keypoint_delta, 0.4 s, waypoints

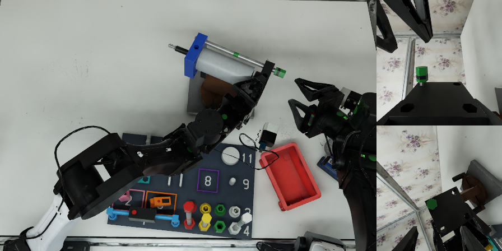R 250 796 368, -51 37 78, -8 88 -47, 52. L 169 835 395, 71 0 70, -1 100 1, 79. Camera 990, 1 94 34, 100 -1 0

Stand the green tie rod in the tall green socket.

R494507519508480507489487505 L500500500500459500500541500
